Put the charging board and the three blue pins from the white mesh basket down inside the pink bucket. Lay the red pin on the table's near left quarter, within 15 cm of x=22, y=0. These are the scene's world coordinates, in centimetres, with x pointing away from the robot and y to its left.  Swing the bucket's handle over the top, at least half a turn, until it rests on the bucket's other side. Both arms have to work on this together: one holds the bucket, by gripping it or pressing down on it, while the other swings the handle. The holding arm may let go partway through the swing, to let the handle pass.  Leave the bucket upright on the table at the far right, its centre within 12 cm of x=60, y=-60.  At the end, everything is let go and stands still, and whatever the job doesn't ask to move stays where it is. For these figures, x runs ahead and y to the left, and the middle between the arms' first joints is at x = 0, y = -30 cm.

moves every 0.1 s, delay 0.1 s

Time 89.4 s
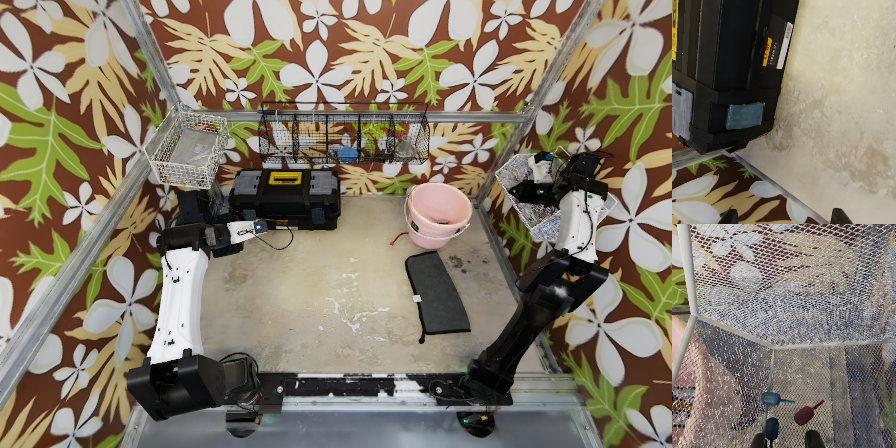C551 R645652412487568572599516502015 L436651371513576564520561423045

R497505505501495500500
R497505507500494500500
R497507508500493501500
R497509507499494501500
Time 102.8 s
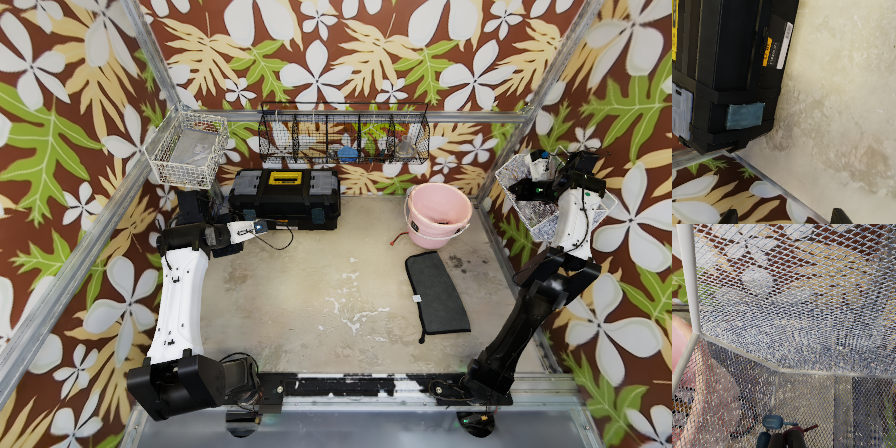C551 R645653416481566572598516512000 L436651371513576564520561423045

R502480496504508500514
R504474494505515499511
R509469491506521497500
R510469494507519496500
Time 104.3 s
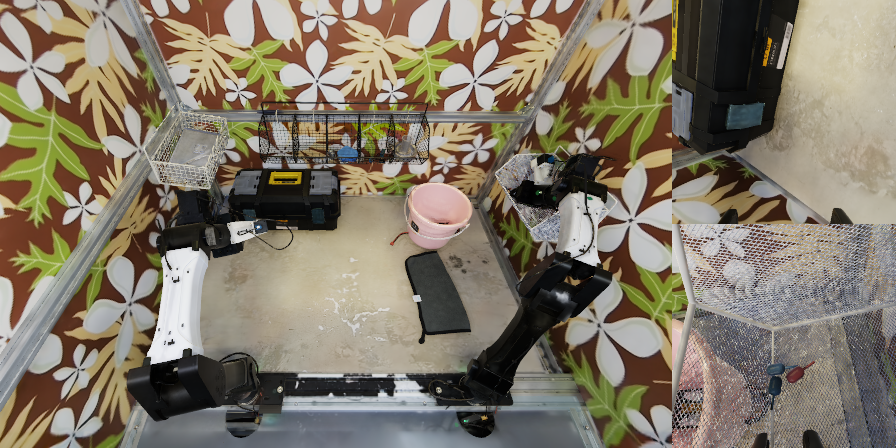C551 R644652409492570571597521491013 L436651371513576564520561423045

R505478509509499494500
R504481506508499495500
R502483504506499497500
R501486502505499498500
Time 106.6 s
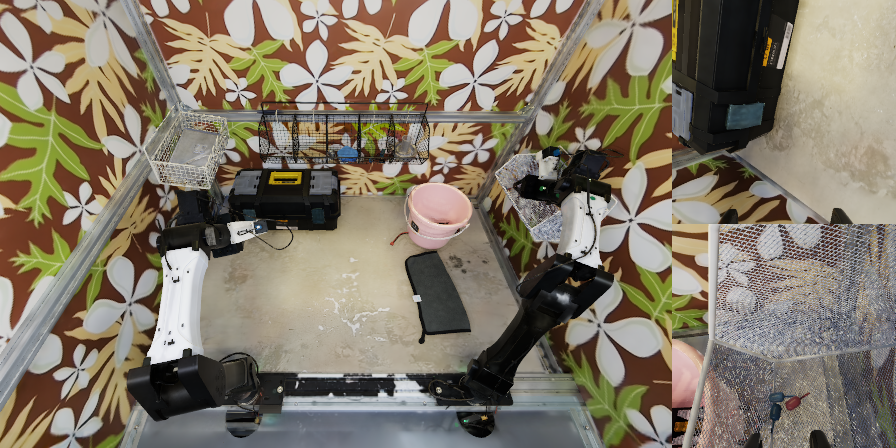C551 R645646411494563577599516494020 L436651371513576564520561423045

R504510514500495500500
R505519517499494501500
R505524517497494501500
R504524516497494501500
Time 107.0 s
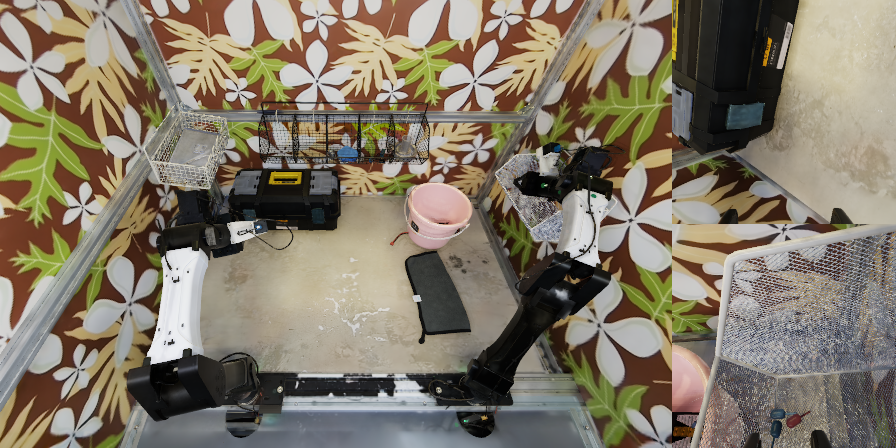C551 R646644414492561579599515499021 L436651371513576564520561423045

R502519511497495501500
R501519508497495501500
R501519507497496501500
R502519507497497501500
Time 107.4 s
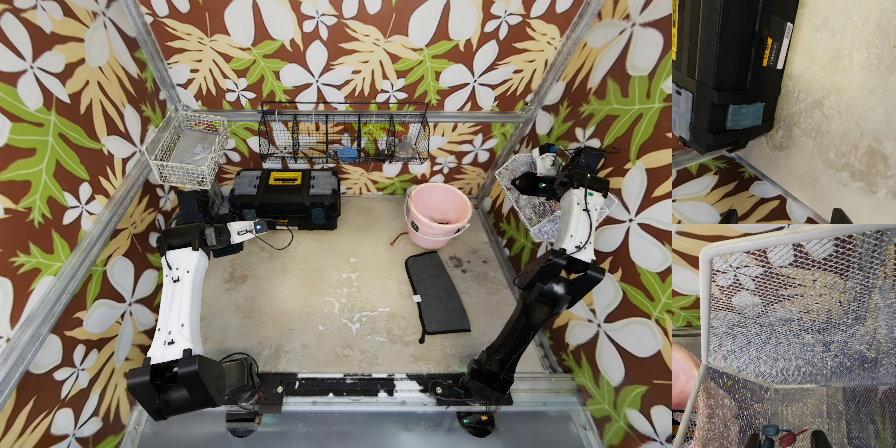C551 R646647416488562578599515503021 L436651371513576564520561423045

R502521506497497502500
R502522505497497502500
R502521504497498501500
R502522504496498501500
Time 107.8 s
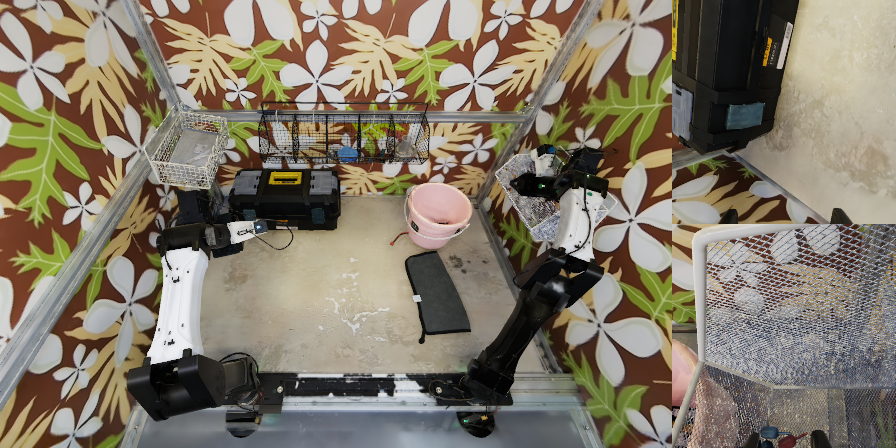C551 R646648417486562577599515506021 L436651371513576564520561423045

R502524505496498501500
R502523505496499502500
R502522505496499502500
R502521505496499502500
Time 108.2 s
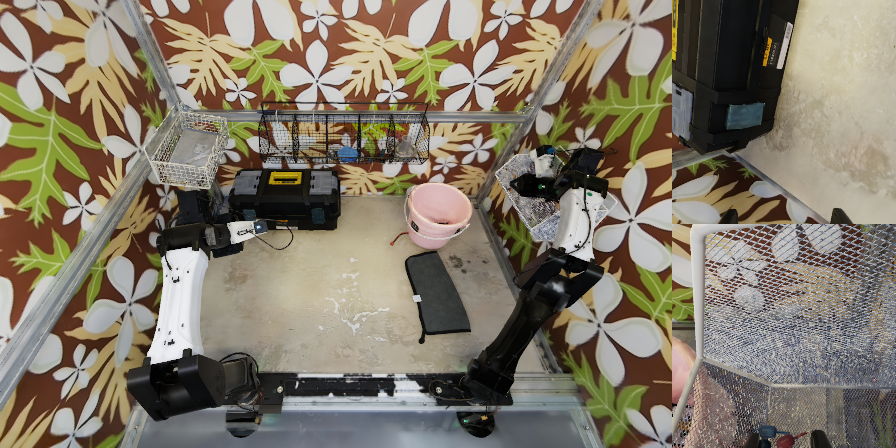C551 R646649417486563577599514507021 L436651371513576564520561423045

R502521504496499502500
R502520504497499502500
R501515504
R501508502
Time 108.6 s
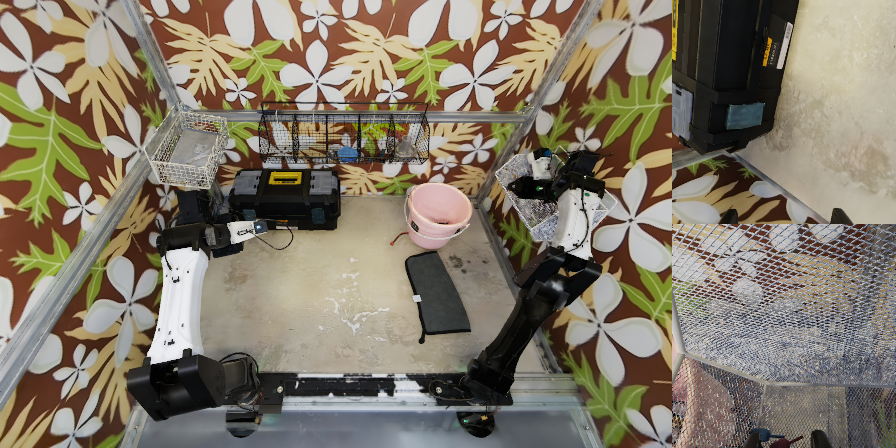C551 R646652417485564575599515507021 L436651371513576564520561423045

R501505501
R501505501
R501505501
R501505501
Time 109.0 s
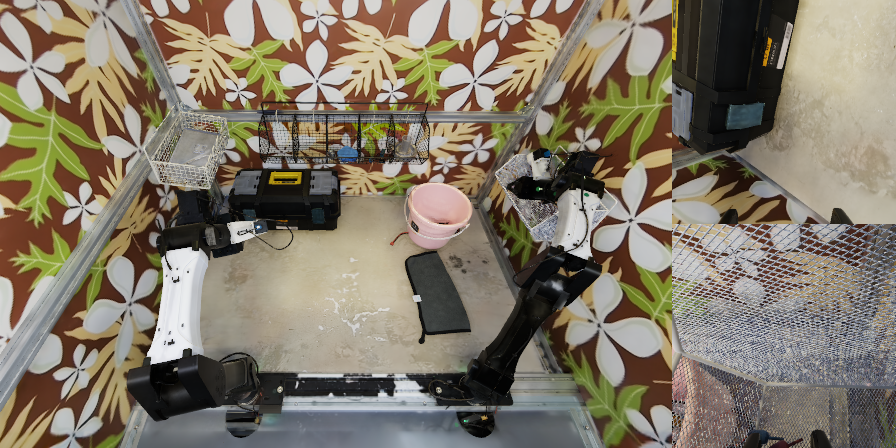C551 R646653418484564575598516508021 L436651371513576564520561423045

R501505500
R500505500
R500505499
R500504498
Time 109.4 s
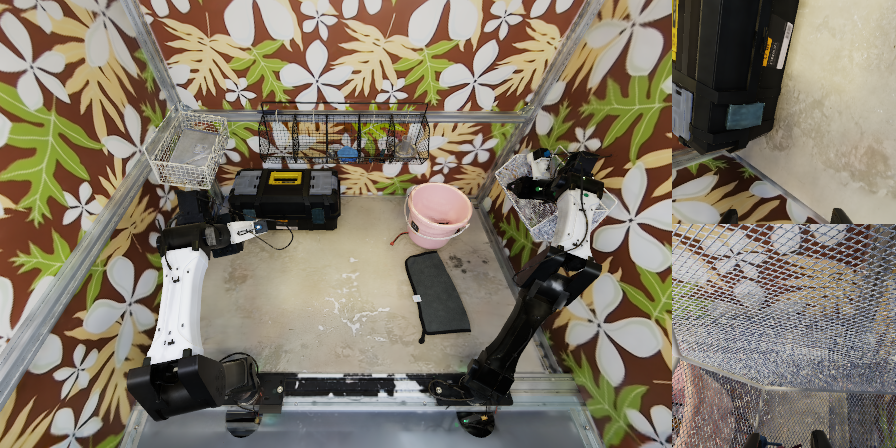C551 R647653418484563576598515508021 L436651371513576564520561423045

R500504498
R500504498497501501500
R500504498497501501500
R500504498497501501480
R500504498498501501480
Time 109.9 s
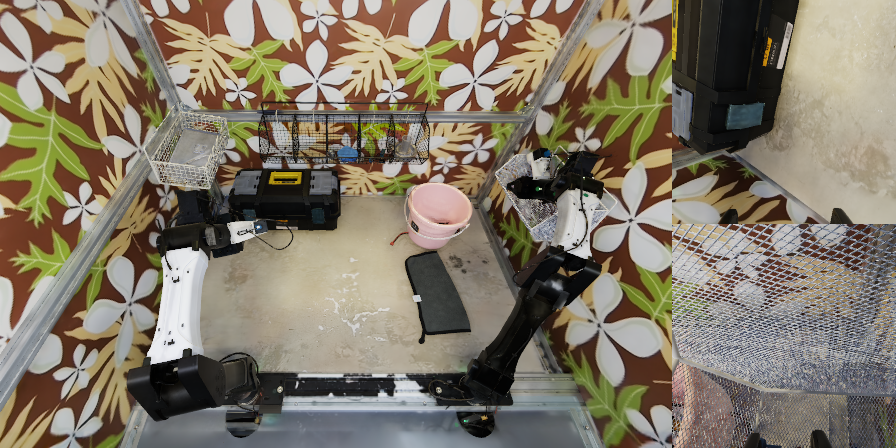C551 R646653418483563576598516509015 L436651371513576564520561423045

R501504498498502500492
R501504498498502500493
R501504498498501500493
R501504498498501500493
R501504498
R502503499
R502503499
R502503499
R502503499
R502503499
R502503499
R502503499
R502500499
R502498499500501500493
R502490499502501500493
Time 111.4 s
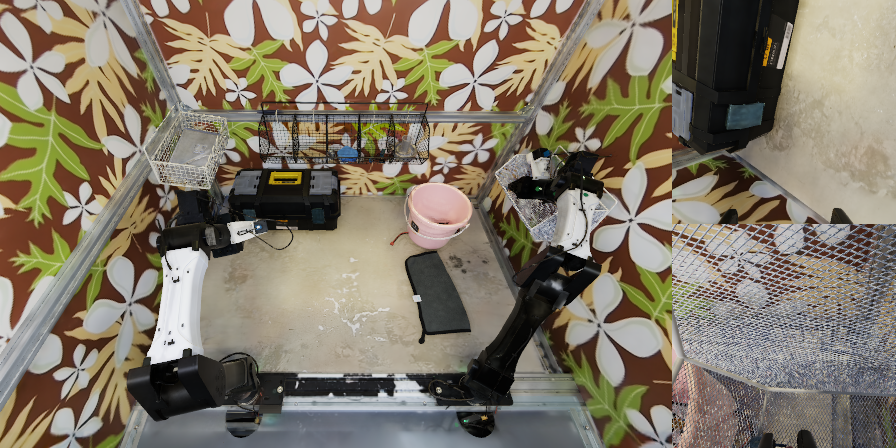C551 R646653418483563576598516509008 L436651371513576564520561423045

R501483499504501500493
R500471496506502501493
R499460493508503501493
R497448489511504501493
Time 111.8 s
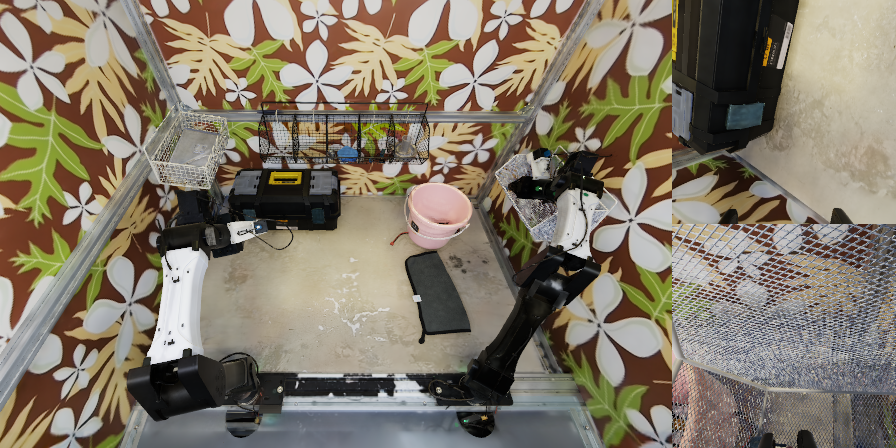C551 R646653418483563575598518507008 L436651371513576564520561423045

R496435485513505500493
R491426481515506498493
R491429487516503496493
R486428486516502495493
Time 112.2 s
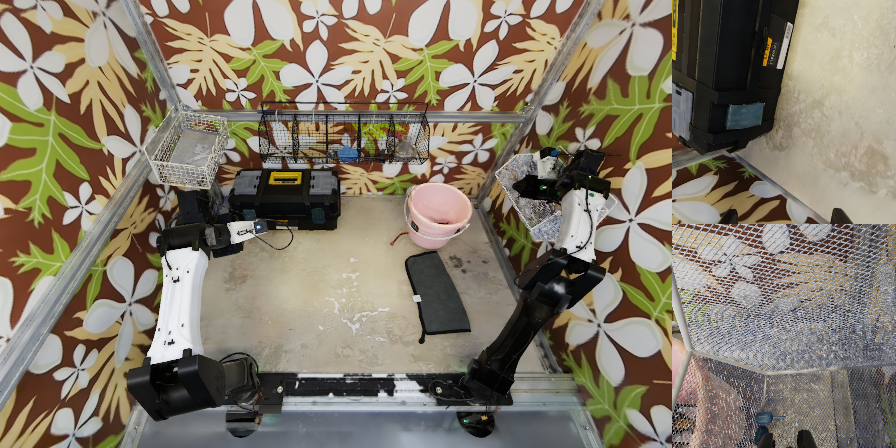C551 R647648414487564576598520499008 L436651371513576564520561423045

R482432485515503493493
R477436480512504492493
R471437474509505490493
R466436473508506488493
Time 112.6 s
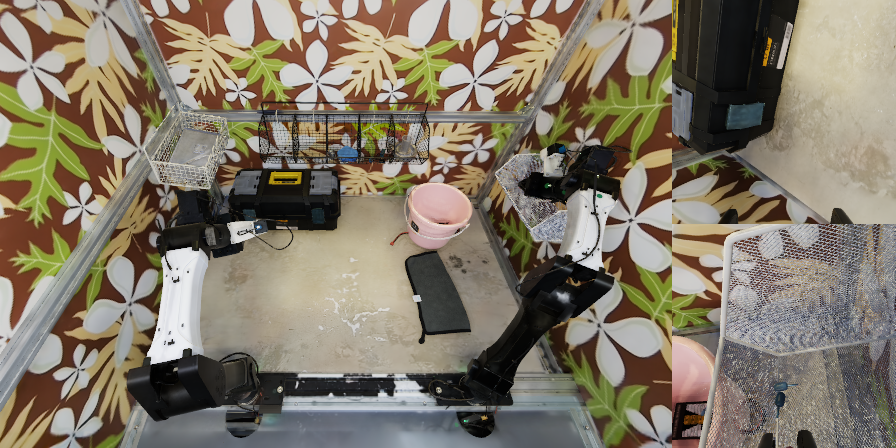C551 R644641408495565576598517492008 L436651371513576564520561423045

R464445470506505488493
R466453469505505489493
R468461470505503491493
R468465472505501492493
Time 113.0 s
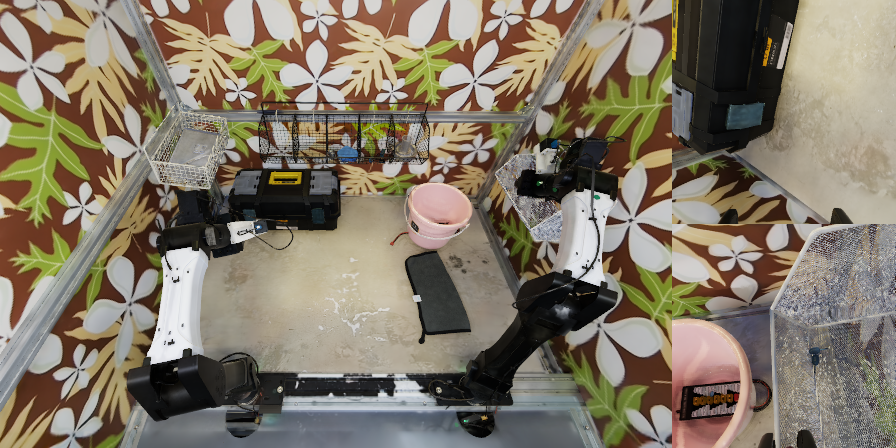C551 R633633399506568573599506487008 L436651371513576564520561423045

R465470474506497494493
R462471476507494495493
R460474477508491497493
R459475480510489498493
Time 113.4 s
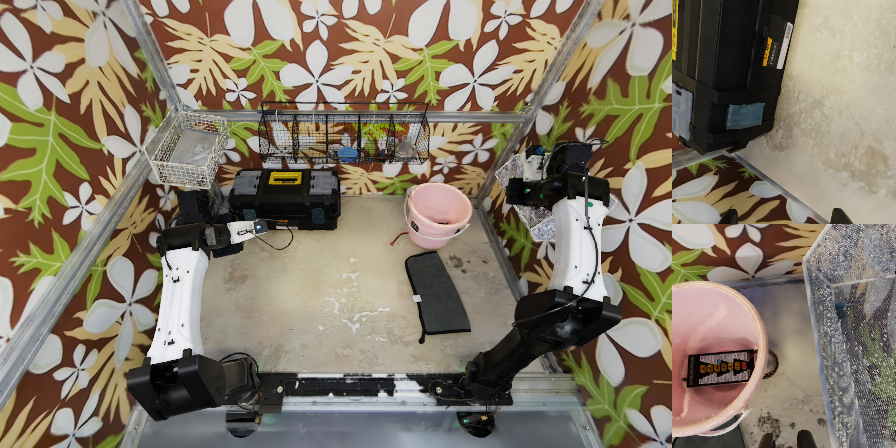C551 R623635391508574567599500488008 L436651371513576564520561423045

R458477481510487499493
R457478482511486499493
R456477484512485499493
R455478485512485500493
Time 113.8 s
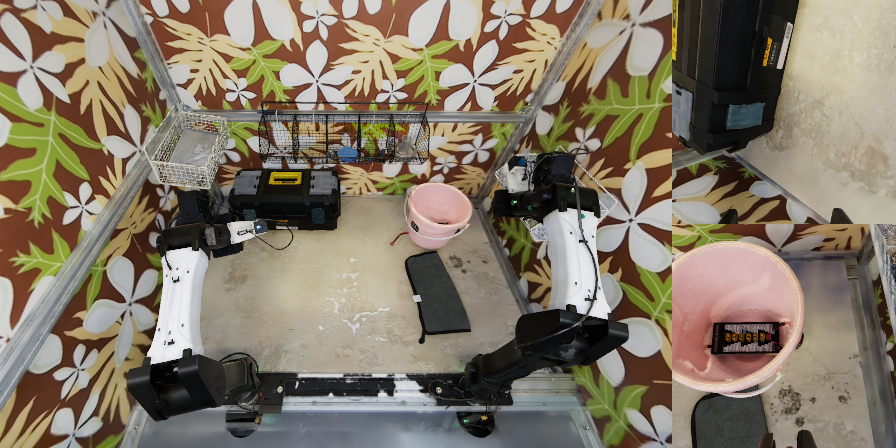C551 R612639383502577564600501496008 L436651371513576564520561423045

R455478488513485500493
R456479490514486500493
R456481492514487501493
R456480495515488501493
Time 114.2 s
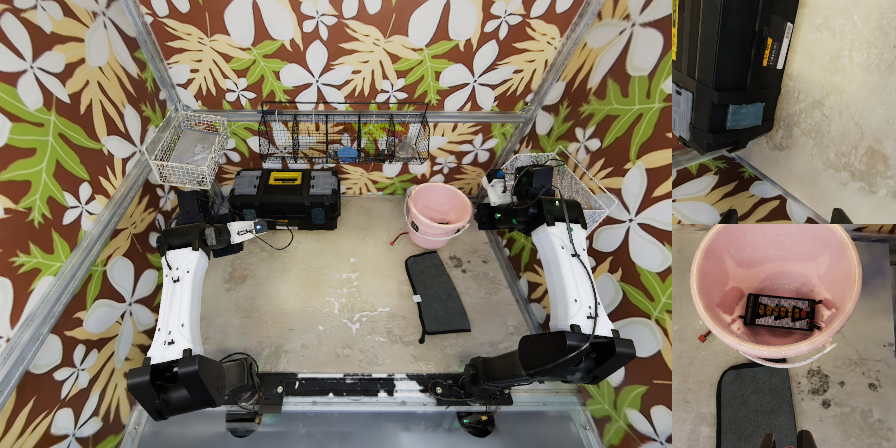C551 R599643376494579561600501508008 L436651371513576564520561423045

R457480498516489502493
R457482499516490502493
R458483500516491503493
R457482501516491504493
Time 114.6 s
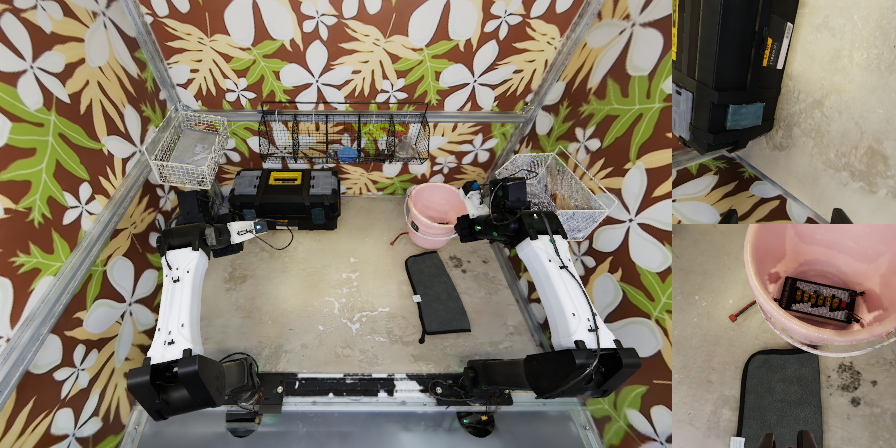C551 R586649372489580558598500520008 L436651371513576564520561423045

R457482502516492505493
R457482502516492506493
R457482502515492506493
R456482502515493507493
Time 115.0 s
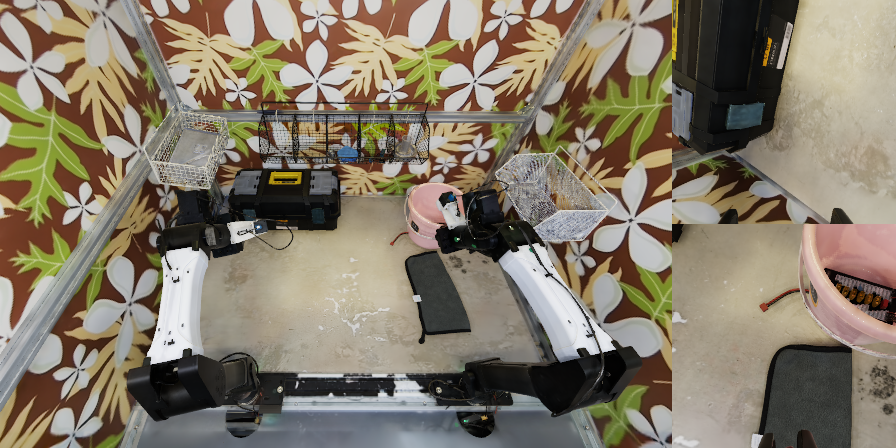C551 R574656369485581557596498529008 L436651371513576564520561423045

R455482502515493507493
R455483502515493508493
R456483502515493509493
R455482503514493510493
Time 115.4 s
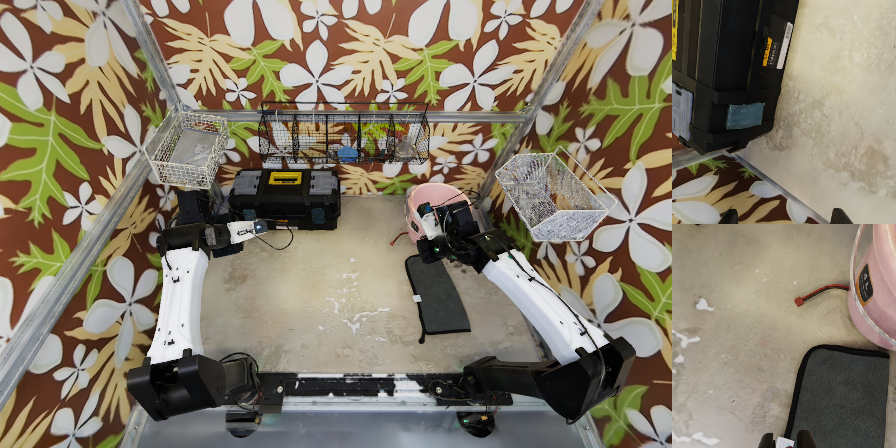C551 R562662366482582555593496537008 L436651371513576564520561423045

R454482502514493510493
R452482503513493511493
R451487503512493510493
R451489504511493510493
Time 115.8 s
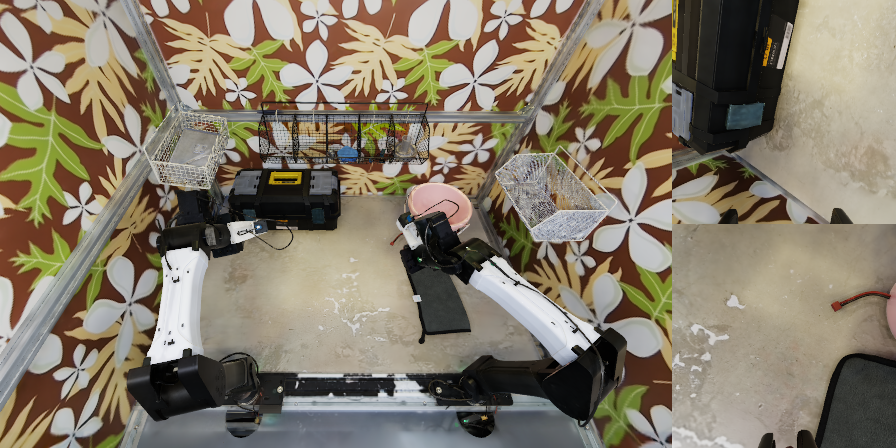C551 R551667362477581555590495544008 L436651371513576564520561423045

R450491503510493511493
R450490503510493511493
R449489503509492512493
R448489502509492512493
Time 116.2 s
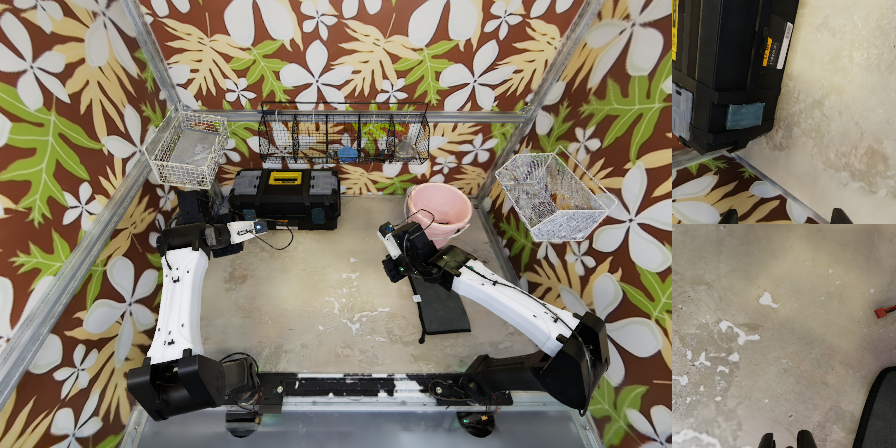C551 R539673360474581553586494551008 L436651371513576564520561423045

R447489502509492512493
R446490501508492513493
R446490501508492513493
R446490500507492513493
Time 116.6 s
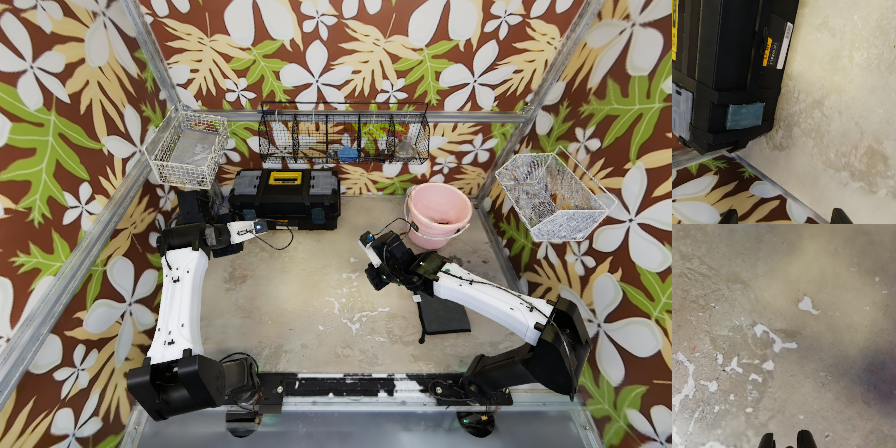C551 R527679357471581550582494557008 L436651371513576564520561423045

R445490499507492513493
R444489499507492513493
R442487500507492514493
R441485501507492515493
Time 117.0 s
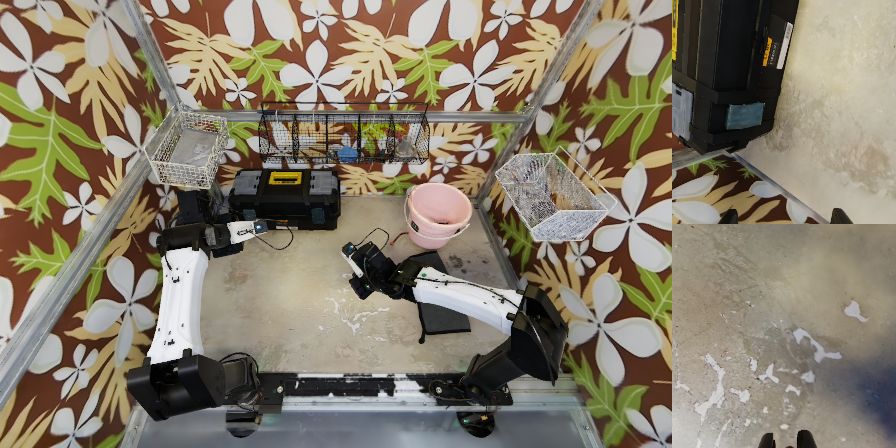C551 R516688354468582547577493564008 L436651371513576564520561423045

R439481502507492516493
R437478502507492516493
R435478502507492517493
R435479501506491516493
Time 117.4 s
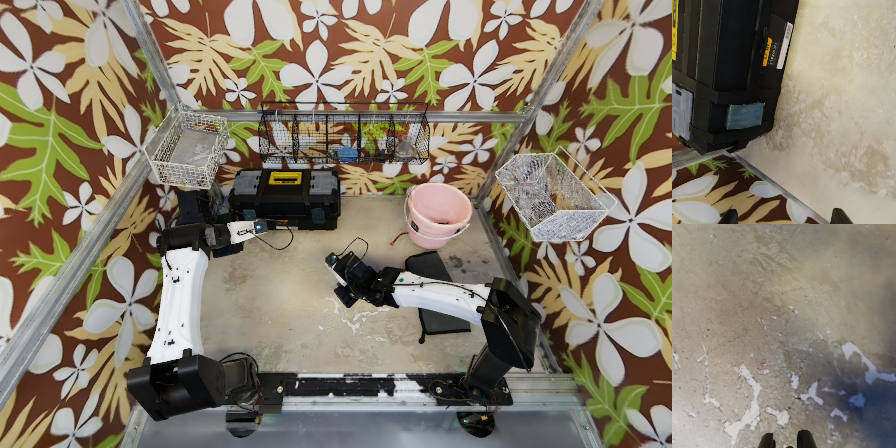C551 R505695351466583544572493569008 L436651371513576564520561423045

R436481500505491516493
R436481499505491516493
R435481497504491516493
R434482496504490516493
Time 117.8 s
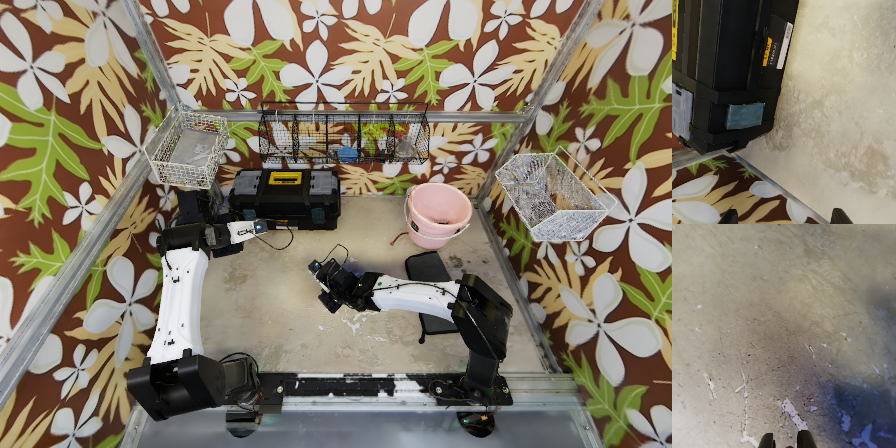C551 R493701349463583542567493574008 L436651371513576564520561423045

R434482495503490516493
R435483494503489516493
R437483494502489516493
R438483494502489515493
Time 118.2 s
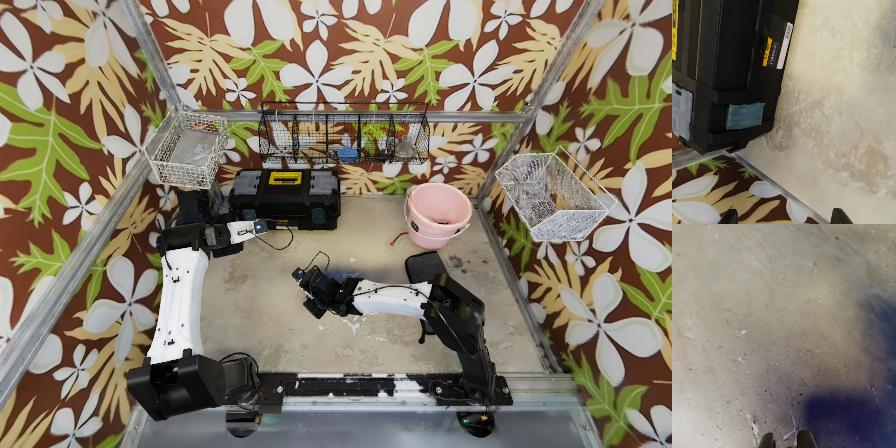C551 R482707347460583539563494578008 L436651371513576564520561423045

R443483494502490515493
R446483494503491515493
R456478495502492515493
R459478497502493515493
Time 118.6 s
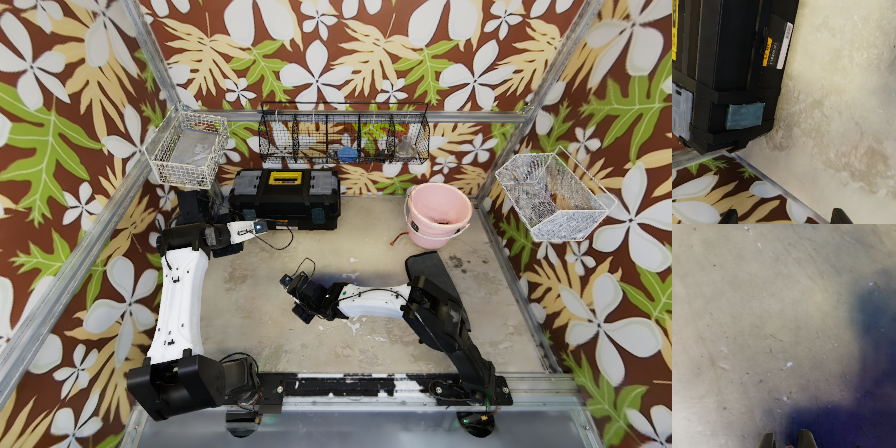C551 R473713345458583536559495581008 L436651371513576564520561423045

R461477499503494515493
R461476499503494516493
R462477498503494515493
R465478498502494515493
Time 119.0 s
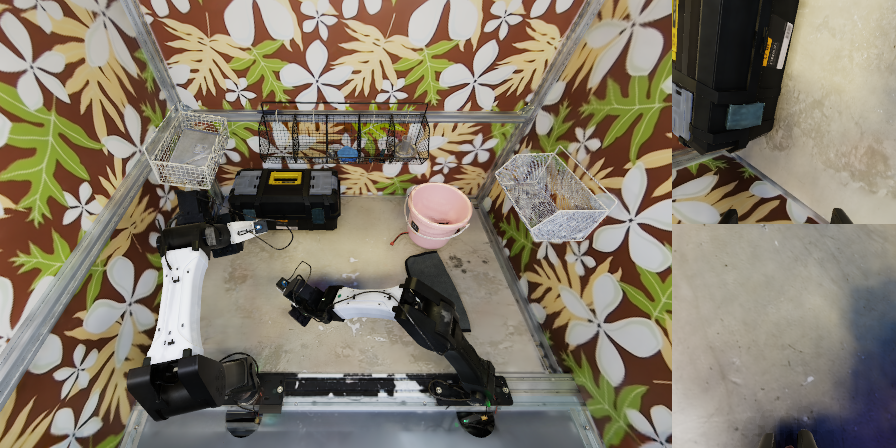C551 R470716345457583536558495582008 L436651371513576564520561423045

R467480498502495514493
R469483497502495513493
R471484497501495512493
R472487496501495511493
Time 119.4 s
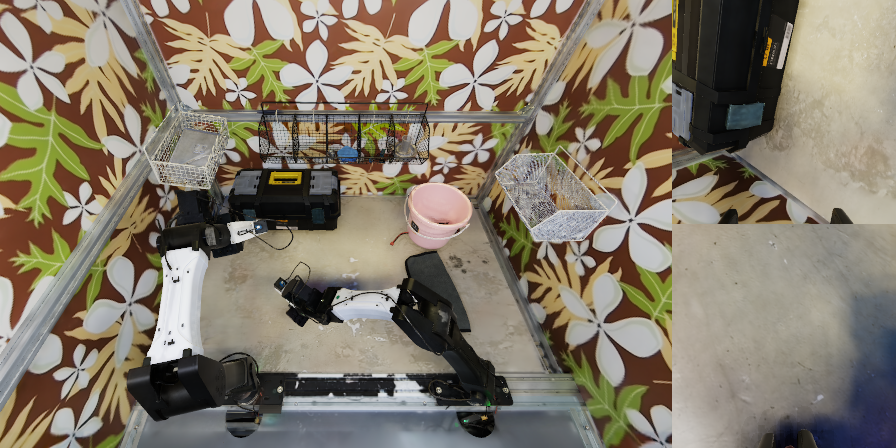C551 R468716345454581537557495582008 L436651371513576564520561423045

R474489496500495510493
R475490495500495510493
R477490495500495509493
R479490494499495508493
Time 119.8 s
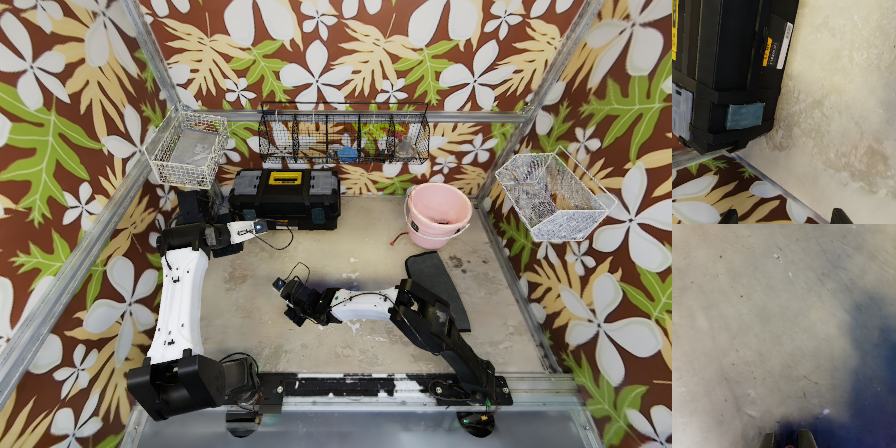C551 R466716346452579538557496582008 L436651371513576564520561423045

R480490494499495508493
R480490494499495508493
R480490494499495508493
R482490494499495507493
